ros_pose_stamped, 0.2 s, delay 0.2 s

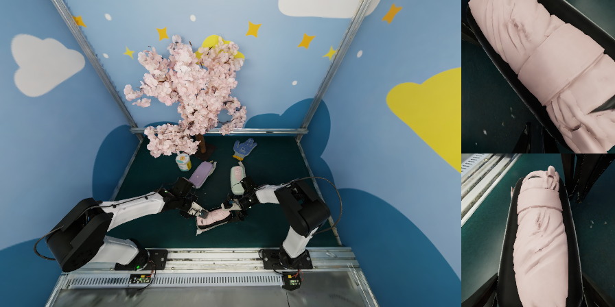R 190 -51 29, -25 77 -58, 95 31 1, 81. L 206 84 33, 6 -50 -86, -86 41 -30, 10. Camera -52 -54 803, 63 -2 -78, -1 -100 2
right_pose: {position: {x: 0.1895, y: -0.0507, z: 0.0286}, orientation: {x: -0.520, y: -0.722, z: -0.271, w: 0.367}}
right_gripper: {position: 0.0807}
left_pose: {position: {x: 0.2061, y: 0.0839, z: 0.0330}, orientation: {x: 0.485, y: -0.834, z: 0.242, w: 0.103}}
left_gripper: {position: 0.0104}

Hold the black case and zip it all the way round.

right_pose: {position: {x: 0.2047, y: -0.0636, z: 0.0181}, orientation: {x: -0.565, y: -0.709, z: -0.257, w: 0.335}}
right_gripper: {position: 0.0402}
left_pose: {position: {x: 0.1826, y: 0.1010, z: 0.0271}, orientation: {x: 0.661, y: -0.724, z: 0.178, w: 0.087}}
left_gripper: {position: 0.0075}
